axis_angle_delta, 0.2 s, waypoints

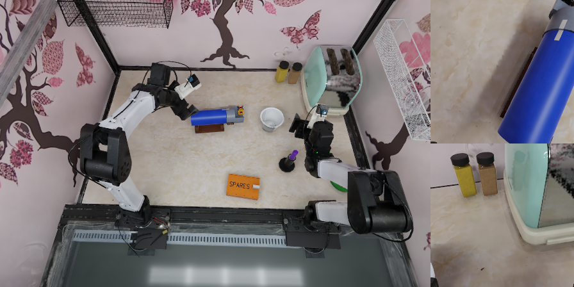R 367 -315 133, 94 -15 -31, -17 -98 -6, 94. L 421 152 160, 44 -48 -75, -82 -55 -13, 94. Camera -130 20 875, 46 3 -89, 3 -100 -2

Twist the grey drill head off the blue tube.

right rotation: -0.04 -0.96 0.28 0.1
left position: -1.0 -3.2 -0.5; rotation: 0.27 0.43 -0.86 16.0
